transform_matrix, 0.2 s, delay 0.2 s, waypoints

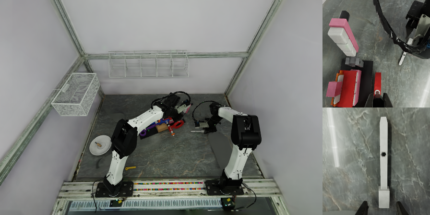R 361 -279 25, -2 20 -98, 100 -1 -2, 35. L 396 -87 165, 33 -58 -75, -89 -45 -4, 12. Camera -114 58 871, 64 -2 -77, -2 -100 1
right matrix: 0.017 1.000 -0.016 0.361 0.980 -0.014 0.201 -0.279 0.200 -0.019 -0.980 0.025; gripper: 0.035
left matrix: 0.314 -0.892 0.326 0.396 -0.679 -0.450 -0.580 -0.087 0.664 -0.039 -0.747 0.165; gripper: 0.012

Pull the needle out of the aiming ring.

right matrix: 0.636 0.771 -0.011 0.362 0.756 -0.621 0.206 -0.284 0.152 -0.139 -0.979 0.050; gripper: 0.036
left matrix: 0.313 -0.894 0.321 0.396 -0.678 -0.447 -0.583 -0.087 0.665 -0.036 -0.746 0.165; gripper: 0.001
